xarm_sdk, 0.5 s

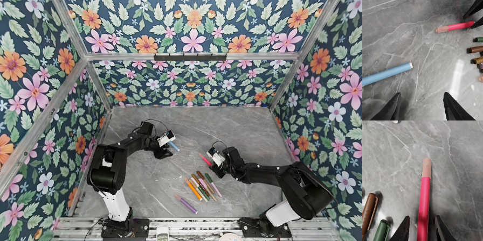R 289 -111 29, 46 46 -76, 70 -71 -1, 38. L 357 130 74, 16 -69 -71, -92 -36 14, 56. Camera -113 57 903, 64 1 -77, 0 -100 -1
right.set_servo_cartesian([289.3, -110.9, 28.8, -179.6, -40.3, 44.2])
right.set_gripper_position(347)
left.set_servo_cartesian([356.7, 129.7, 74.2, 169.1, -43.7, -61.3])
left.set_gripper_position(507)

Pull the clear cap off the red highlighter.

right.set_servo_cartesian([305.2, -101.9, 30.7, -179.5, -46.3, 40.0])
left.set_servo_cartesian([359.4, 130.6, 76.2, 169.6, -43.7, -61.0])
left.set_gripper_position(515)
